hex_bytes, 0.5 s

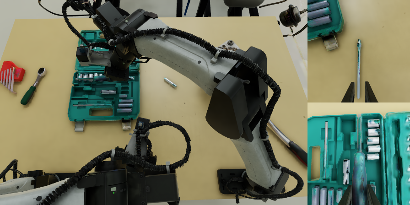R -142 477 267, -50 86 -5, -2 4 100, 22. L -36 479 25, 9 90 43, 98 0 -22, 16. Camera 554, 1 94 34, 100 -1 0

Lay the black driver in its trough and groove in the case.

7D87C78B58257E97F3D12800800800800800800D6C
